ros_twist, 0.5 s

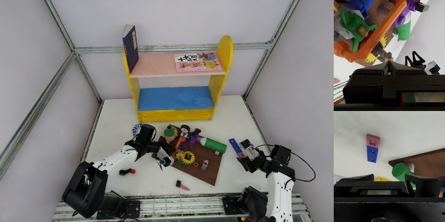R 204 -336 114, 66 21 -73, -45 88 -16, 61. L 240 28 143, 6 -88 -48, 44 -41 80, 4. Camera -118 62 877, 65 -1 -76, -3 -100 -2

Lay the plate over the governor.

right_twist: {linear: {x: 0.076, y: -0.068, z: -0.113}, angular: {x: 0.09, y: 0.02, z: -0.20}}
right_gripper: {position: 0.061}
left_twist: {linear: {x: -0.001, y: -0.001, z: 0.001}, angular: {x: 0.00, y: 0.00, z: -0.01}}
left_gripper: {position: 0.000}
